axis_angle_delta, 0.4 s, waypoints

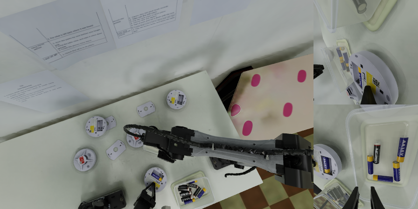R 124 -27 95, -15 19 -97, 74 -62 -24, 20. L 10 75 49, 48 -57 -66, -40 53 -75, 0. Camera 155 -6 746, 26 -8 -96, -34 -94 -1

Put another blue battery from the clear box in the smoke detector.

right position: 0.8 -1.0 -2.6; rotation: 0.37 0.06 0.92 2.9; gripper: 2.1
left position: -0.1 1.3 -1.6; rotation: 0.96 0.18 -0.20 5.1
